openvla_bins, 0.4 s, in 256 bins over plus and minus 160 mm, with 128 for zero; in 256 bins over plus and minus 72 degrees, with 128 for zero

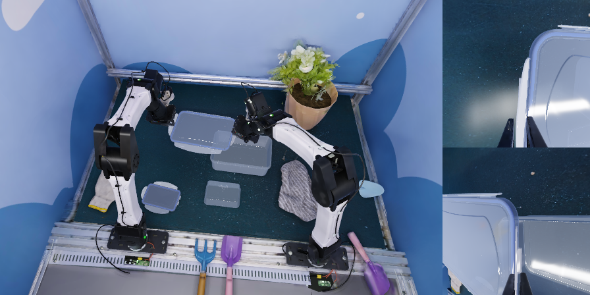R 53 -54 1017, -48 11 87, 81 44 39, 2. L -197 -92 1049, 25 38 89, 96 4 -29, 9. Camera 987, 2 -52 -85

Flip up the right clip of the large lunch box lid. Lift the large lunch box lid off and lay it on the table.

44 124 135 131 122 135 0 45 117 136 129 126 132 0
